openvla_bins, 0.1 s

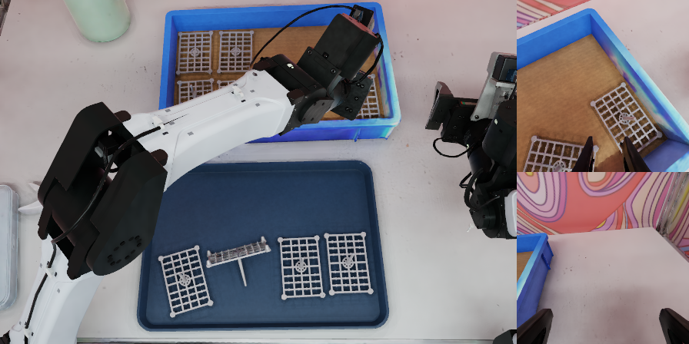R 338 -127 729, 13 -74 66, 99 12 -6, 96. L 136 -146 746, 37 -26 89, 86 46 -22, 28. Camera 725, -3 -41 -91

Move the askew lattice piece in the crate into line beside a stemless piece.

128 128 128 128 128 128 255 123 128 128 128 122 115 77
